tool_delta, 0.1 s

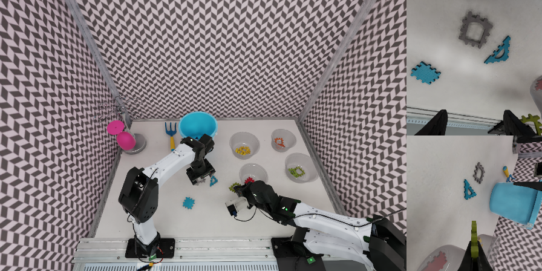R 140 781 319, -54 59 60, -37 -81 45, 4. L -8 769 359, 19 98 -9, 86 -12 49, 66. Camera 892, -1 78 63, 100 1 0

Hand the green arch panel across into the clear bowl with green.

R453503450523491523496 L523435475503526519501
